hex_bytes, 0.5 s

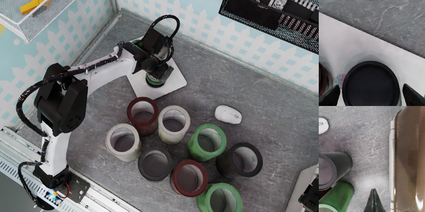R 380 539 -13, 18 94 27, 82 0 -57, 0. L 8 709 447, 30 87 39, 79 0 -62, 95. Camera 762, 1 93 37, 100 -2 0

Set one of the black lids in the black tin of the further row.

800800800800800800FFF84280278B8008008002A5
